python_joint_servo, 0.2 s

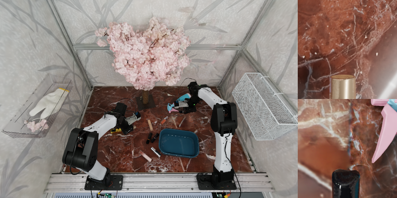R joints 8 130 108 -66 -13 -82, 439 -202 64, 1 23 -97, 100 1 2, 19. L joints -13 92 53 -36 17 38, 300 179 67, 19 -34 -92, -82 -57 4, 20. Camera -117 60 889, 63 0 -77, 0 -100 0
right.servo_j([0.139, 2.261, 1.885, -1.148, -0.226, -1.435])
right.gripper.move(0.019)
left.servo_j([-0.235, 1.598, 0.933, -0.633, 0.290, 0.668])
left.gripper.move(0.020)

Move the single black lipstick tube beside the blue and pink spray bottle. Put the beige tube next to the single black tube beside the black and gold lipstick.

right.servo_j([0.123, 2.320, 1.832, -1.075, -0.237, -1.489])
right.gripper.move(0.014)
left.servo_j([-0.251, 1.508, 0.839, -0.582, 0.154, 0.394])
left.gripper.move(0.016)
